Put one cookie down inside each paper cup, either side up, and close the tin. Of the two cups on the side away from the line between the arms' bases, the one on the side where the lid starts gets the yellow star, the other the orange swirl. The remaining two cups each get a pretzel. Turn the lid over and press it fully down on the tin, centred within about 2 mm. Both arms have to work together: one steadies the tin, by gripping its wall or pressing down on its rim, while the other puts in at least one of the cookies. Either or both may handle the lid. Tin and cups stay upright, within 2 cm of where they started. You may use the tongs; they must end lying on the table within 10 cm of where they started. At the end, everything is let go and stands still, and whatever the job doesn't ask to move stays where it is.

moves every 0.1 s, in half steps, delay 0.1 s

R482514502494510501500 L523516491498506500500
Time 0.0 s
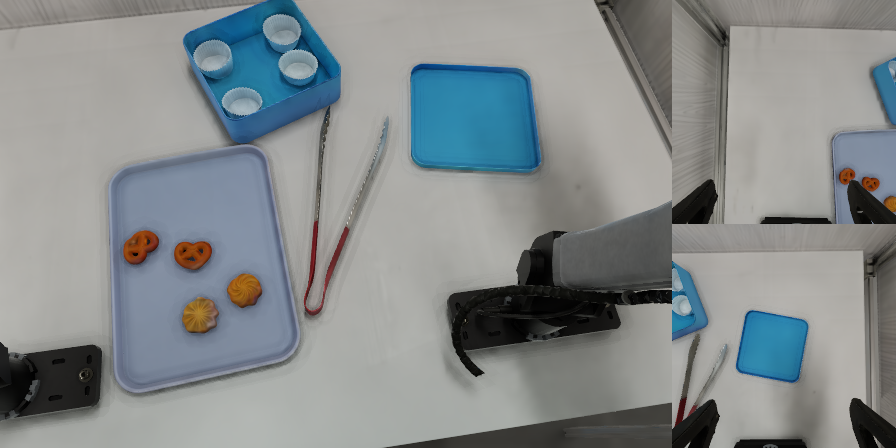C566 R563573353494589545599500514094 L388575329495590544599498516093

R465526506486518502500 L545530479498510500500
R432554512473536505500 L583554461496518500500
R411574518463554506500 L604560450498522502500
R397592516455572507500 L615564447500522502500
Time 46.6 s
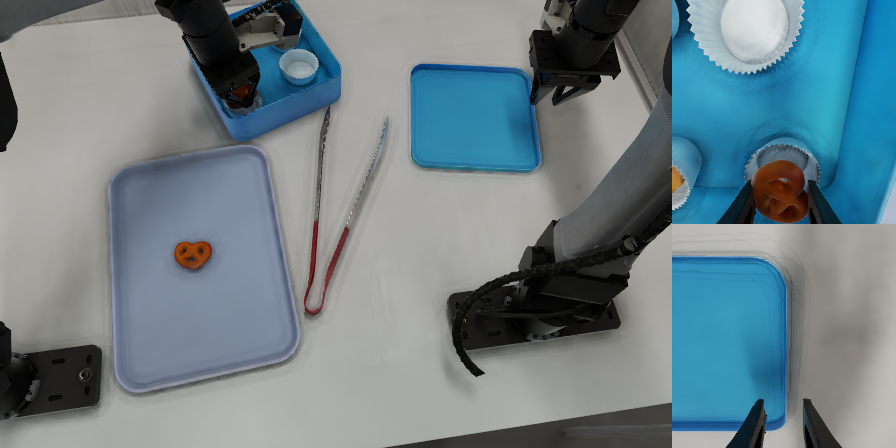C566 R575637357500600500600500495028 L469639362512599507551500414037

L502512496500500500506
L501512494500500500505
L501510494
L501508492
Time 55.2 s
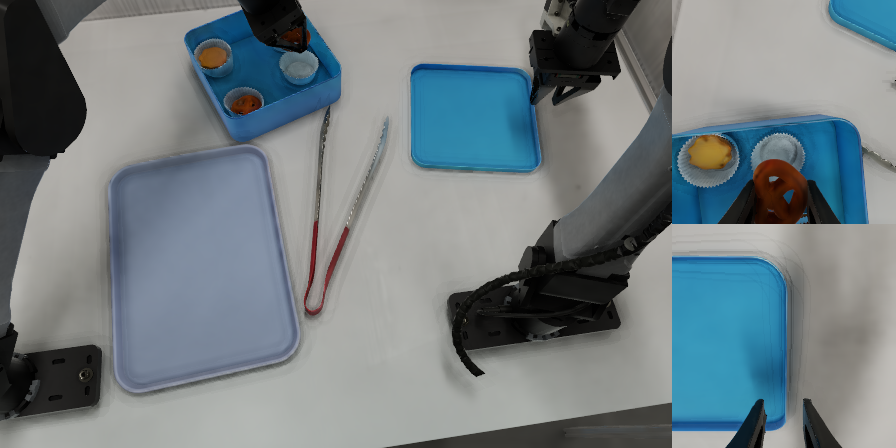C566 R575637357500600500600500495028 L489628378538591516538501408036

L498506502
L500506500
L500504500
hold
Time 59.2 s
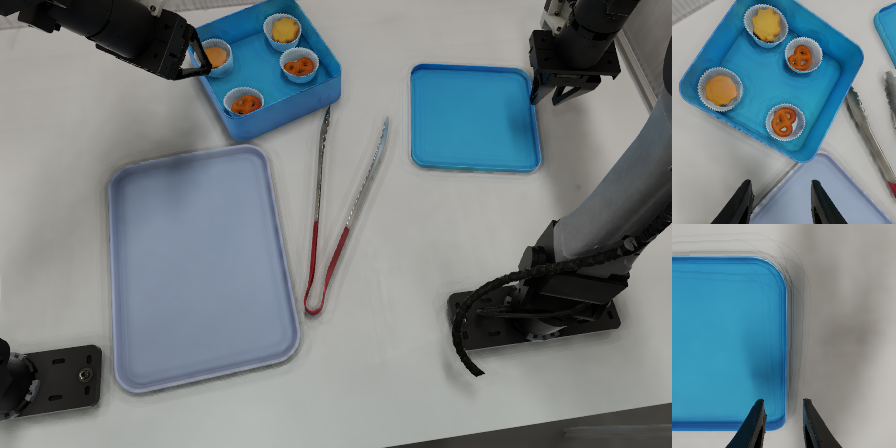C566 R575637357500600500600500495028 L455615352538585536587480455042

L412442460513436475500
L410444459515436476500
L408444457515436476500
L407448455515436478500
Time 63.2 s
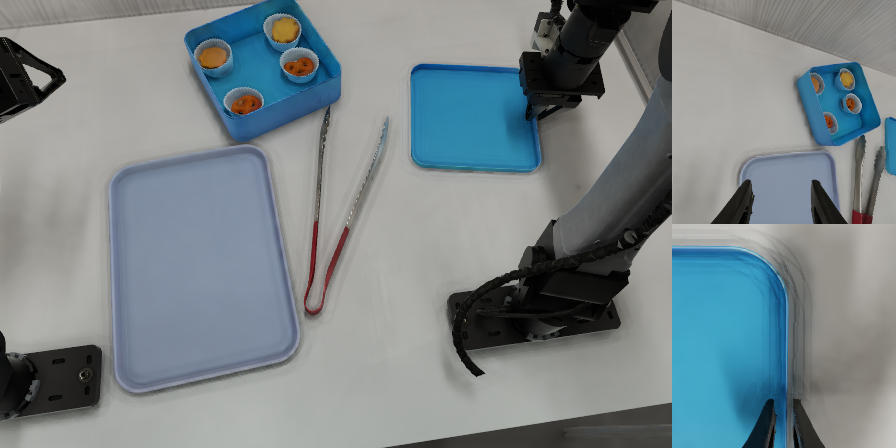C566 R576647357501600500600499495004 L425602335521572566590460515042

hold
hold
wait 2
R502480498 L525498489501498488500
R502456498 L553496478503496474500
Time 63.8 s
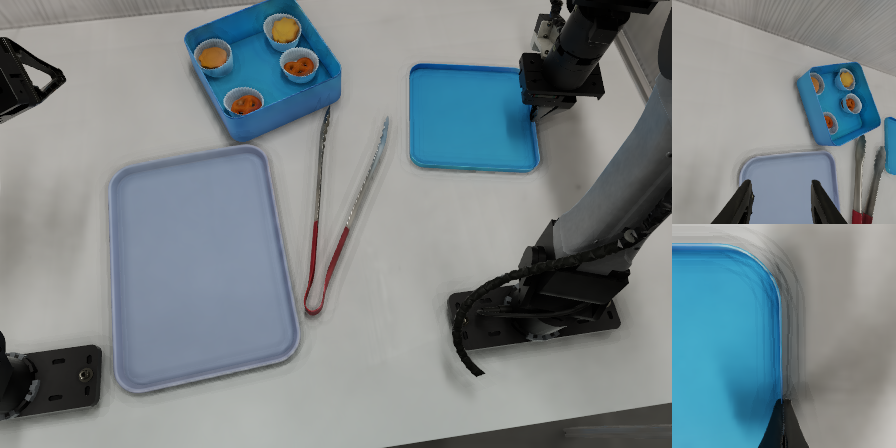C566 R576647357501600500600499494002 L427601334523572566589457515042

R500420500 L593494460505494456500
R496382502 L615500449505488442500
R482354502504496502499 L621504447501484436500
R466344494501494506499 L616502457500478434500
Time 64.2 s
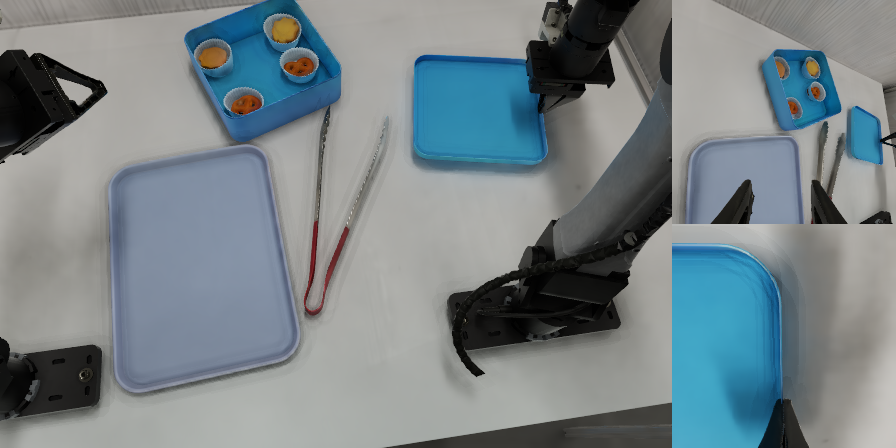C566 R577636358503600500600497493002 L445600325540564566578439511042

R427368473493488511499 L612496469500474432500
R390392455486482517499 L614492475502472430500
R362420442480480520499 L621488480504470426500
R350432439479480524499 L629484483505468422500
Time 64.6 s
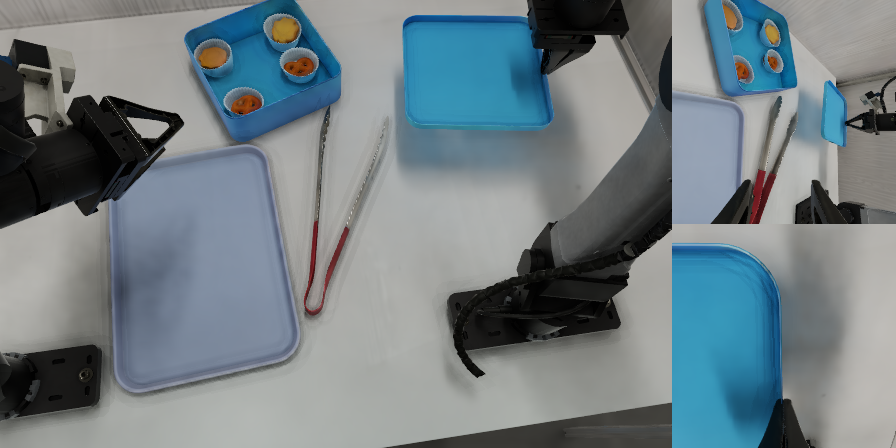C566 R562620356500600495600500503002 L470601315557548567553416515042

R351438445481484524499 L622482490505468422500
R355440447483486524499 L609474494507468424500
R378446456488490521499 L578466501508472432500
R400454462488492519499 L558458505509474441500
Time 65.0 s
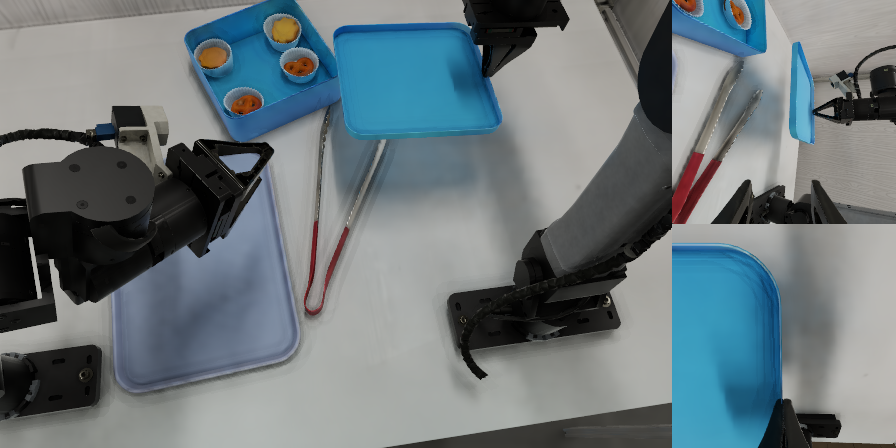C566 R544615350495599489599506512002 L488603312562534571530406518042

R437466473490498515499 L523464509507480459500
R464474482490500513499 L503476508505486474500
R480480486493500511499 L491484507504490484500
R481480490495500509499 L491496505501494492500
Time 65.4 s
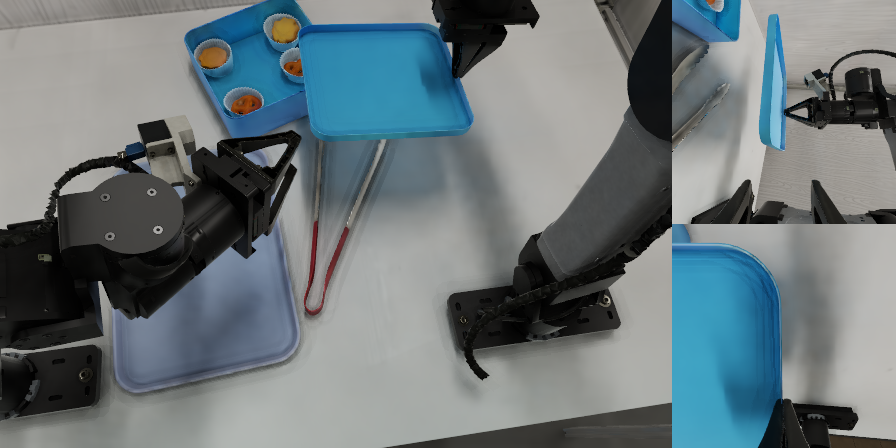C566 R538613348493599485599509512002 L493598312561521576512402517042

R483480492497498510499 L492504503
R483480492497498510499 L492510501
R485482494499498508499 L492510499
R489490493499498506499 L492512499
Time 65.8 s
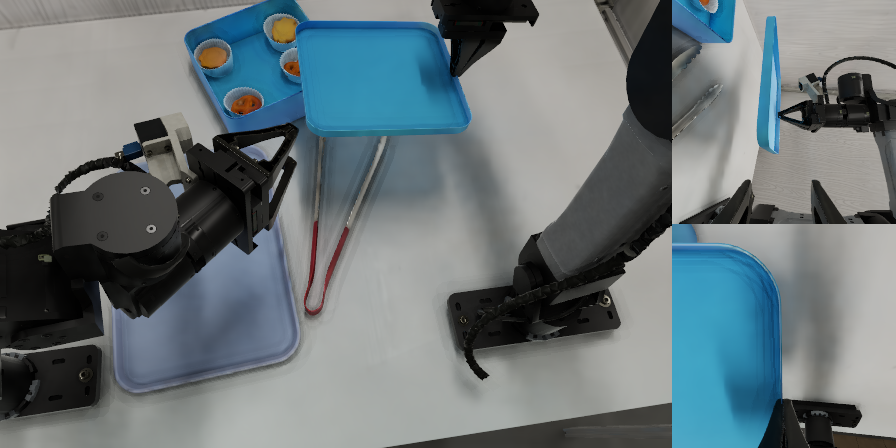C566 R537611348490598485599512511002 L492597313560520577510402517042

R493494495 L494508499
R496496498
hold
hold
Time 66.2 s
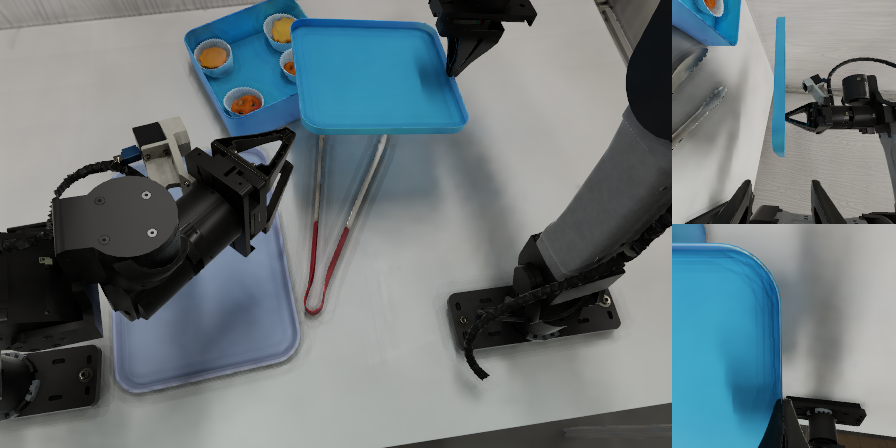C566 R536611347489598483598513511002 L492599313560521577511402517042

hold
L506506517502502498500
L512512534502504498500
L527518543500506500500
L537520545500508502500
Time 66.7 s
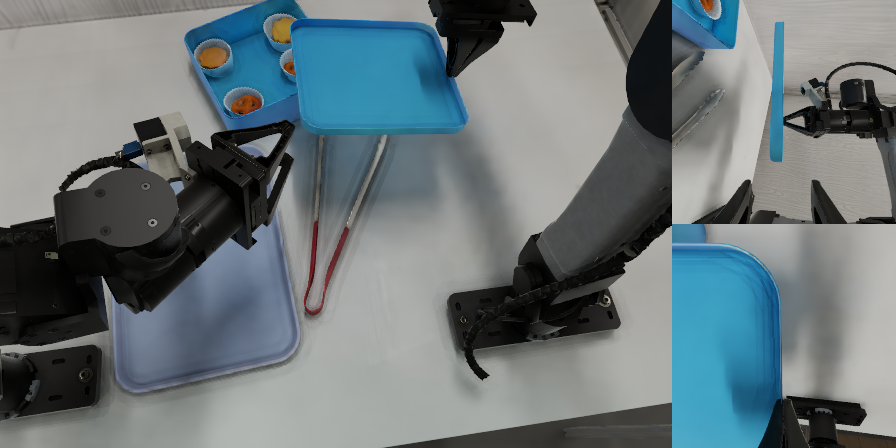C566 R536611347489598483598513512002 L491601317558520579510402518042

L543508533502510500500
L545488525504510496500
L537478514505510494484
L527478507505508494484
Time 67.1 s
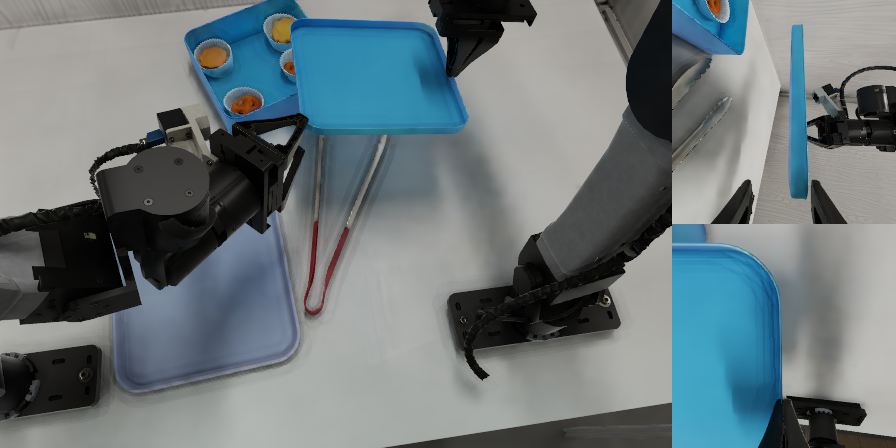C566 R536611347489598484598513512002 L495604321560522577511402519031

L520484504504506496492
L518488504504506498500
L516490504502506500500
L516492504502506500500
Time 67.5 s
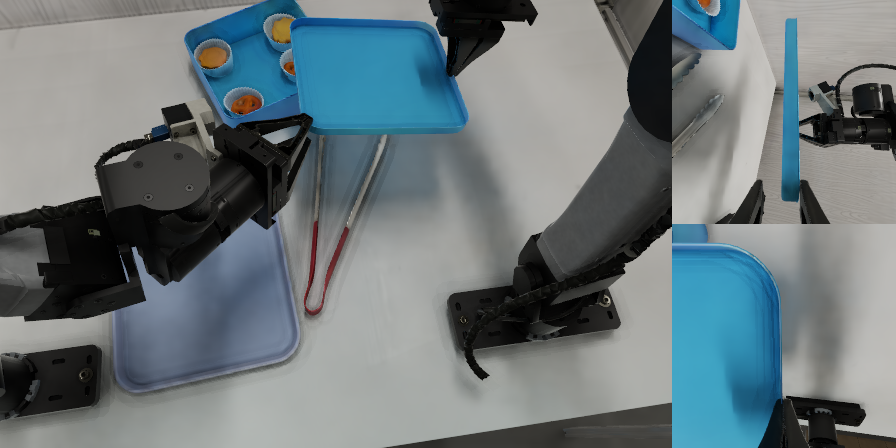C566 R536611347489598484598513512002 L496603322560520577510402518027

L514492504502504500473
L510496501502502502473
L504500500502502502490
L502500500500502500490
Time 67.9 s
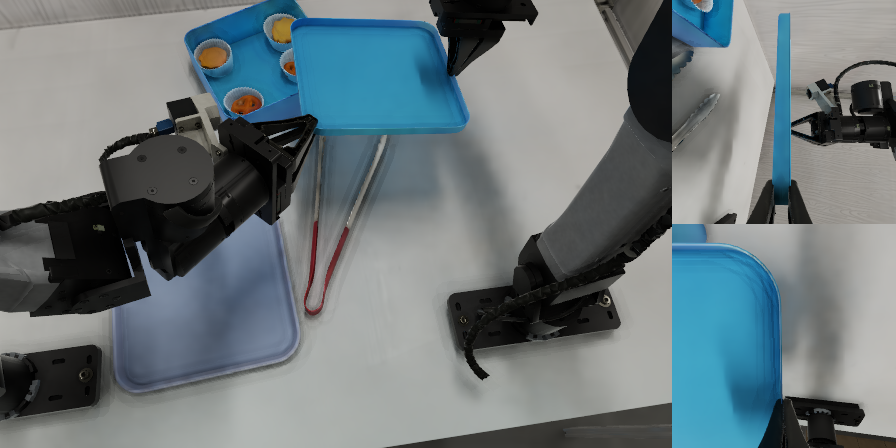C566 R536611347489598484598513512002 L497602322561520576511402517012

L502498500500502500490
R500500500498500500524
R500500500498500500524
R500500498498500500517
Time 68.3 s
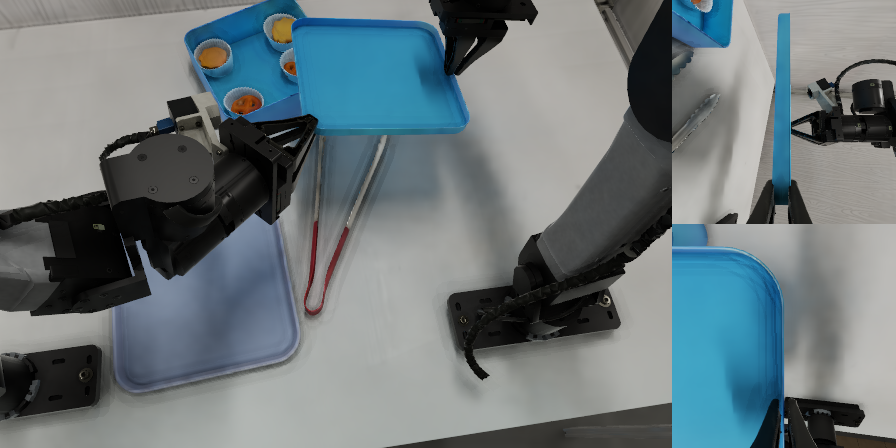C566 R536610348489598485598513512025 L498603322563521575512402517012

R500504496 L500494502
R500504496 L498494502
R500504496 L498494502
R510486483 L498494502
R517470472 L498494502
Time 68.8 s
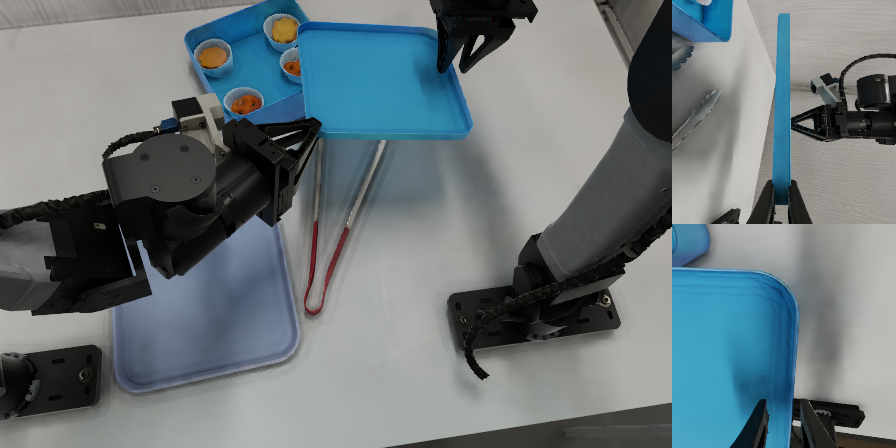C566 R536610347489598485598513512025 L498603322563521575512402517012

R522444468512496499500 L498494502
R526424471526492499500 L498496502
R514430500550484500496 L498496502
R505448527567480496500 L498496502
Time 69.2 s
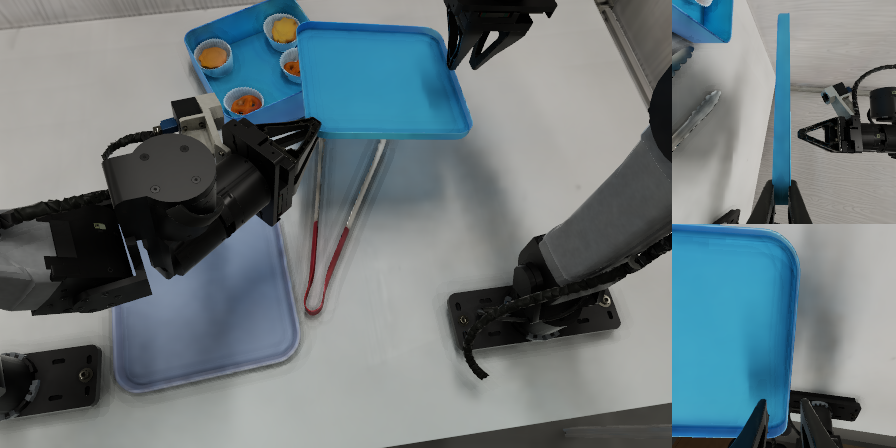C566 R537600343487599495597514517024 L498603322563521575512402517012

R492468551577476497486 L495494506509498509490
R486482567581476497488 L493490507516500518490
R487486575573482498484 L488486513527502531490
R487482575566484500491 L484482516535504544490
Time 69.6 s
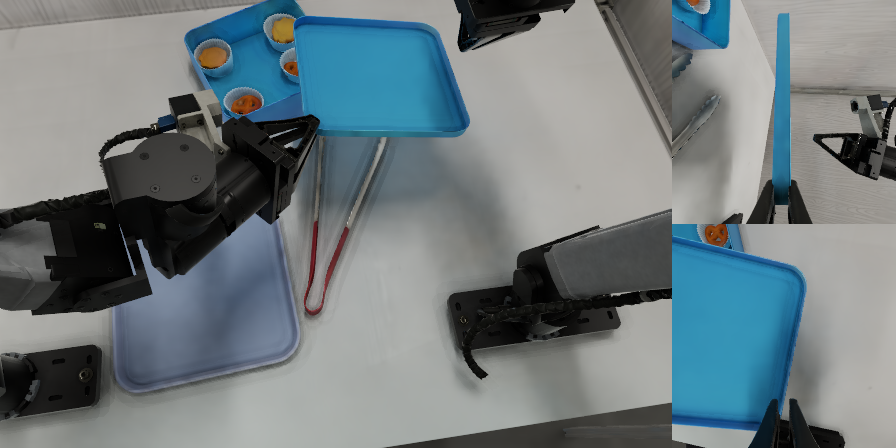C566 R536596345484595526594506534001 L497602323562520576517402512012

R490484565548492500500 L477476522542504555490
R496488550532496500500 L473470521547506564490
R500492538520500498500 L471466523554506575490
R501496528514502498500 L471468525557506583490
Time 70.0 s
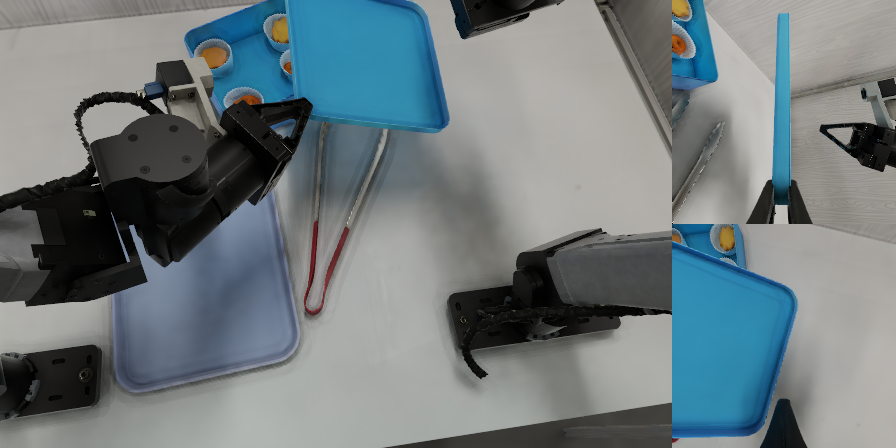C566 R534594350482590541592501539000 L494598326558519579542410491012

R503500523510504497500 L469470527558508591490
R504502521508504497500 L467470528559508597490
R502500516506502499500 L464470530561508604490
R501500512 L464470530562508608490
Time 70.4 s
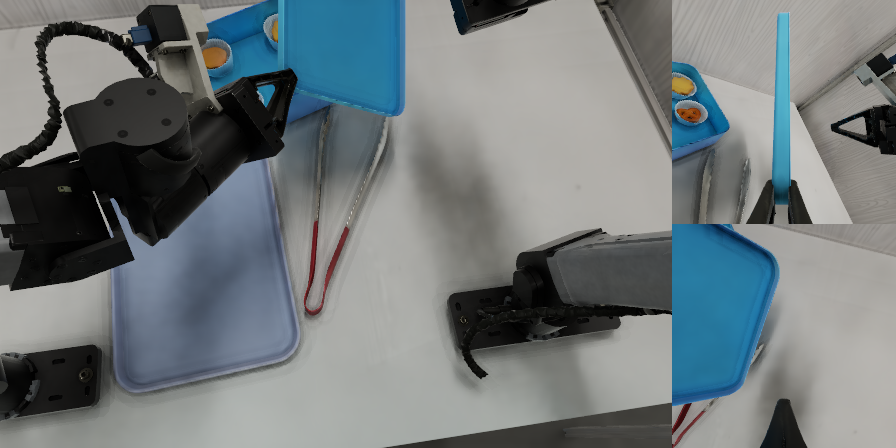C566 R535594352483588544592499538000 L490592332552518583573440467012

R501500506 L464476530562510612490
L462480530559510614490
L462486532557510615490
L464490532557510617490
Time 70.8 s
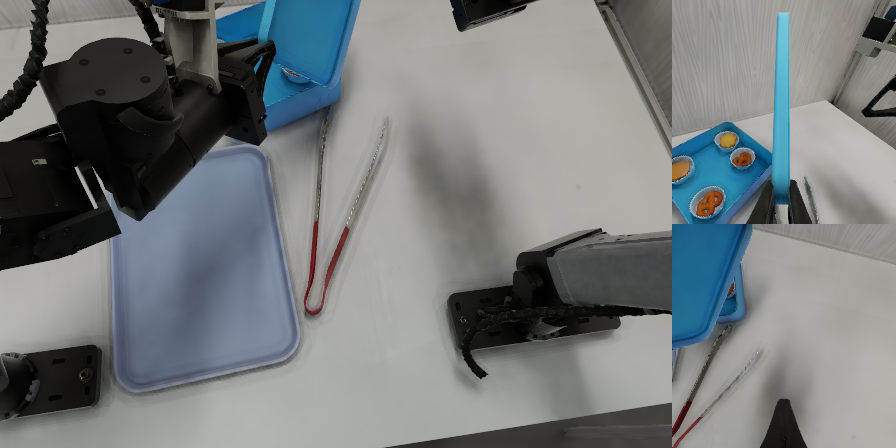C566 R535594353483588545592498538000 L484589338545519587589495455012

L464498532553510617490
L464506532551510615490
L466518532548510610490
L466528532546510608490
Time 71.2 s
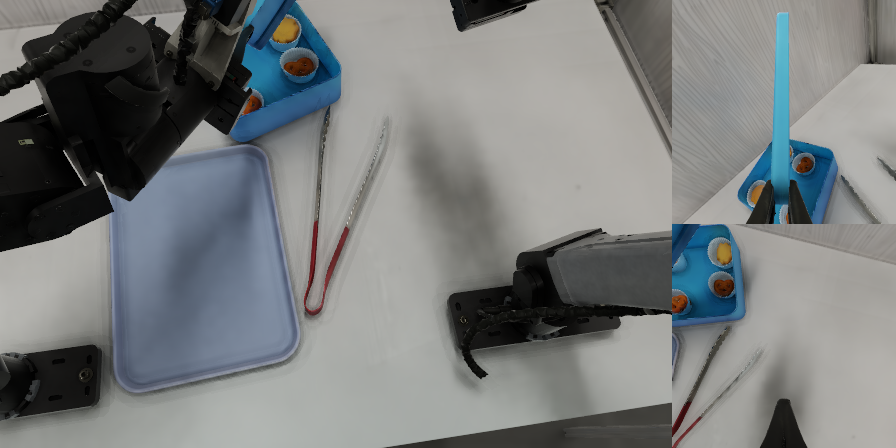C566 R535594353483588545592498539000 L478589343538519590574552458012

L470546531541510603490
L471562529537510601490
L475572525531510594490
L477570522530510586490
